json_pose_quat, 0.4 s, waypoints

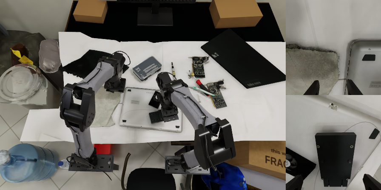R 245 -128 84, 0 0 -100, -97 -25 0, 92. L 363 129 54, -2 0 -100, -8 -100 0, 44. Camera -41 -26 899, 41 2 -91, 3 -100 -1
{"right": {"position": [0.245, -0.128, 0.084], "rotation": [0.001, -0.791, 0.612, 0.000], "gripper": 0.092}, "left": {"position": [0.363, 0.129, 0.054], "rotation": [0.000, 0.999, -0.038, -0.008], "gripper": 0.044}}

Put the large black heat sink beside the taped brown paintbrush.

{"right": {"position": [0.243, -0.128, 0.077], "rotation": [0.000, -0.792, 0.611, 0.001]}, "left": {"gripper": 0.043}}
